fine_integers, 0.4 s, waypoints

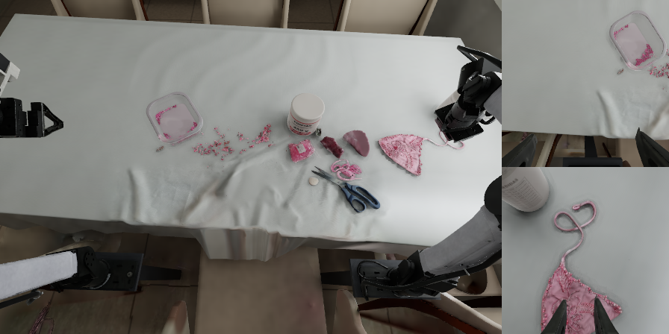R 398 -574 118, 15 -41 -90, -96 -28 -3, 24. L 274 445 299, 46 -1 -89, 2 -100 3, 92. Camera -3 -6 712, 42 1 -91, 3 -100 0
39820,-57366,11846,22697,-17063,5465,2435,27361,44468,29872,30308,473,7393,9180

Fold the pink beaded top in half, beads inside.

35666,-52031,10063,16787,-22749,3587,2383,27365,44469,29885,30307,467,7402,9180
